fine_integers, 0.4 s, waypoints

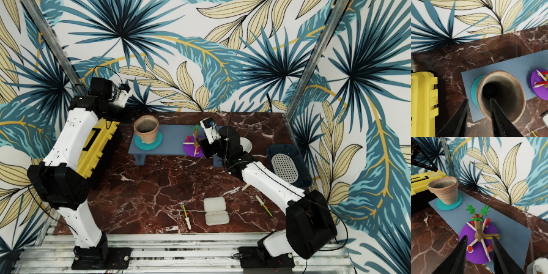R 394 -63 239, 74 56 -38, 61 -79 0, 39. L 485 237 267, 57 -27 -78, -31 -94 11, 33. Camera -115 -56 882, 62 -2 -78, -1 -100 2
39380,-6317,23939,-22214,-7529,-14990,3940,48472,23708,26658,27557,-3885,9371,3267

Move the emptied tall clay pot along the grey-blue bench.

39410,-6261,23879,-22076,-7530,-15015,4006,49678,24296,26458,27633,-3489,9396,3158
